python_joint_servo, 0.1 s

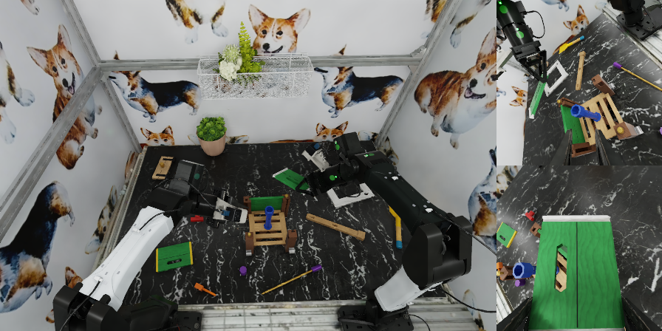R joints 11 92 81 -51 -34 -14, 358 -136 206, 26 62 -74, 62 -70 -36, 86. L joints -21 71 65 -45 51 84, 229 72 267, 8 -86 -50, -80 25 -55, 23. Camera -130 61 891, 64 -1 -76, -3 -100 -1
right.servo_j([0.195, 1.610, 1.412, -0.882, -0.595, -0.246])
right.gripper.move(0.086)
left.servo_j([-0.364, 1.245, 1.136, -0.783, 0.892, 1.459])
left.gripper.move(0.023)

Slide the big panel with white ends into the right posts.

right.servo_j([0.248, 1.557, 1.427, -1.053, -0.722, -0.225])
right.gripper.move(0.044)
left.servo_j([-0.362, 1.110, 0.904, -0.586, 0.928, 1.533])
